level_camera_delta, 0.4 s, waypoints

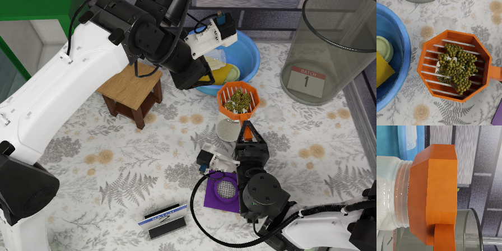R 144 548 296, 2 2 100, -3 -100 2, 42. L 46 440 373, 61 76 22, 33 1 -94, 35. Camera 709, 1 87 49, 100 -2 0

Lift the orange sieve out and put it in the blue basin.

R498497500501500502499 L500500500500500500501
